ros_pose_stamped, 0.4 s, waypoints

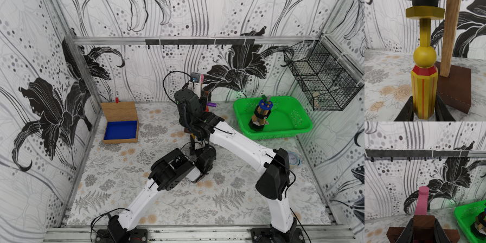R 460 7 381, 97 -23 -10, -23 -97 0, 25. L 454 5 58, 96 26 -3, 26 -97 -3, 24. Camera -143 68 919, 63 0 -78, -1 -100 0
right_pose: {position: {x: 0.4600, y: 0.0073, z: 0.3813}, orientation: {x: 0.736, y: -0.087, z: 0.666, w: 0.078}}
right_gripper: {position: 0.0254}
left_pose: {position: {x: 0.4536, y: 0.0051, z: 0.0576}, orientation: {x: -0.713, y: -0.083, z: -0.688, w: 0.103}}
left_gripper: {position: 0.0243}

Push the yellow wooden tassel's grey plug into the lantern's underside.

right_pose: {position: {x: 0.4595, y: 0.0100, z: 0.3803}, orientation: {x: 0.738, y: -0.086, z: 0.666, w: 0.073}}
right_gripper: {position: 0.0000}
left_pose: {position: {x: 0.4535, y: 0.0041, z: 0.0612}, orientation: {x: -0.710, y: -0.090, z: -0.692, w: 0.095}}
left_gripper: {position: 0.0000}
